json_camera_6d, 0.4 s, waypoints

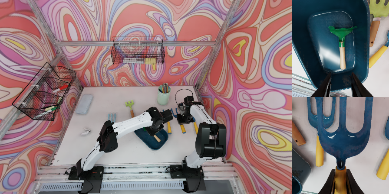R 253 185 896, -10 54 83, 99 -3 14, 20. L 53 230 829, 0 52 86, 82 -49 29, 37. Camera 899, 0 -64 -77
{"right": {"position": [0.253, 0.185, 0.896], "rotation": [-0.102, -0.840, 0.533, 0.990, -0.033, 0.137], "gripper": 0.020}, "left": {"position": [0.053, 0.230, 0.829], "rotation": [-0.570, -0.703, 0.425, 0.822, -0.489, 0.293], "gripper": 0.037}}

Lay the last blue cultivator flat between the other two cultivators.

{"right": {"position": [0.272, 0.185, 0.918], "rotation": [-0.026, -0.849, 0.528, 0.991, 0.046, 0.123], "gripper": 0.008}, "left": {"position": [0.062, 0.233, 0.831], "rotation": [-0.621, -0.686, 0.379, 0.783, -0.530, 0.326], "gripper": 0.037}}
